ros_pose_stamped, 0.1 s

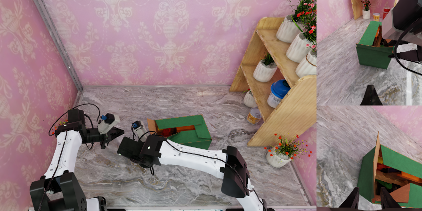R 270 98 173, 75 -7 -66, 30 -85 43, 34. L 288 225 204, 35 -84 -41, -92 -38 1, 0. Camera -117 69 891, 62 0 -78, 0 -100 0
right_pose: {position: {x: 0.2696, y: 0.0976, z: 0.1730}, orientation: {x: 0.881, y: 0.232, z: 0.388, w: 0.140}}
right_gripper: {position: 0.0337}
left_pose: {position: {x: 0.2877, y: 0.2254, z: 0.2038}, orientation: {x: 0.699, y: -0.465, z: 0.450, w: 0.304}}
left_gripper: {position: 0.0000}

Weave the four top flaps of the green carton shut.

right_pose: {position: {x: 0.2750, y: 0.0961, z: 0.1800}, orientation: {x: 0.882, y: 0.230, z: 0.391, w: 0.128}}
right_gripper: {position: 0.0345}
left_pose: {position: {x: 0.2879, y: 0.2255, z: 0.2040}, orientation: {x: 0.699, y: -0.466, z: 0.450, w: 0.304}}
